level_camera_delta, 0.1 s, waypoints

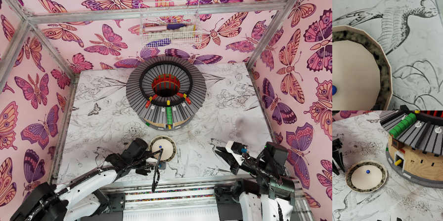R 197 657 146, -78 36 50, 54 -1 84, 12. L -64 821 126, 56 82 11, -12 21 -97, 16. Camera 869, -1 90 44, 100 1 0

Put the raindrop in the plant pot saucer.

R500500500500499500499 L511483514506501493499
